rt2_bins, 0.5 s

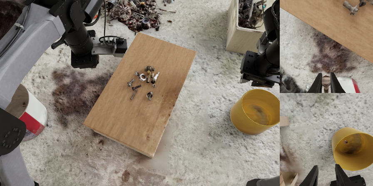R 315 -312 190, 12 0 -99, -34 -94 -4, 31. L 375 145 198, 14 -6 -99, -99 -10 -14, 16. Camera 2 -3 723, 46 1 -89, 0 -100 -1

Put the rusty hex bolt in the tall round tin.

0 137 167 131 130 125 140 168 129 178 129 120 129 188 226
